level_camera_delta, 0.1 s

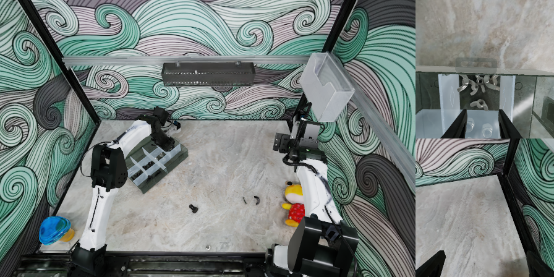R 320 621 506, 16 64 76, 98 0 -21, 92. L -202 813 631, 20 96 21, 76 -1 -65, 36. Camera 866, -1 76 64, 100 1 0

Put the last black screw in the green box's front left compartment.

R500500500 L500483501502500500499
